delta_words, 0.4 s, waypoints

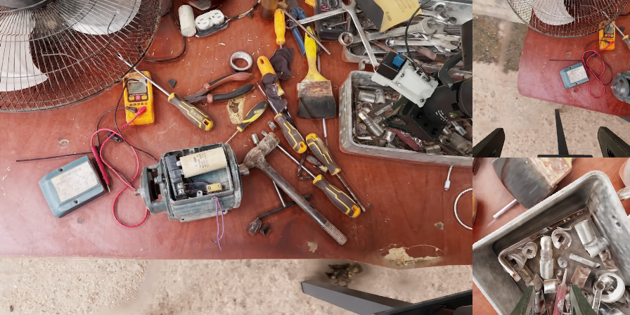R 345 494 247, -19 95 25, 59 -9 80, 34. L -299 267 27, -9 90 44, 98 0 19, 92. Camera 573, 10 95 30, 99 -10 0

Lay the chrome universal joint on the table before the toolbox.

R left 6 down 16 away 1 tipnear 2 ccw 1 tipleft 1 close 1
